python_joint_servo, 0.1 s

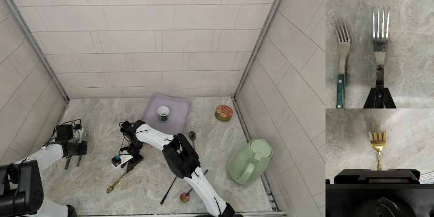R joints 46 139 116 -69 -42 -91, 234 109 50, -50 43 -75, -67 -75 2, 32. L joints 9 89 45 -18 3 8, 346 347 48, 48 2 -88, 1 -100 -1, 11. Camera -110 -64 889, 65 -1 -76, -2 -100 0
right.servo_j([0.811, 2.434, 2.031, -1.205, -0.725, -1.594])
right.gripper.move(0.032)
left.servo_j([0.164, 1.549, 0.790, -0.309, 0.048, 0.132])
left.gripper.move(0.011)

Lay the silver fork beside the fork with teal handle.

right.servo_j([0.820, 2.436, 2.031, -1.201, -0.752, -1.595])
right.gripper.move(0.033)
left.servo_j([0.172, 1.566, 0.793, -0.289, 0.067, 0.141])
left.gripper.move(0.000)
